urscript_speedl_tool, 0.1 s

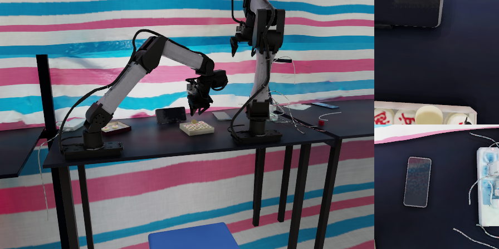R 259 53 1312, -11 87 48, 97 -1 23, 92. L 40 310 1209, -19 86 47, 90 -4 44, 35. Camera 377, 0 29 96, 100 0 0

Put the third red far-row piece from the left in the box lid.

speedl(in_tool([0.000, 0.000, 0.000, 0.00, 0.00, 0.00]), a=5) # right
rq_move(0) # right
speedl(in_tool([-0.016, 0.002, 0.026, 0.00, 0.00, 0.00]), a=5) # left
rq_move(158) # left
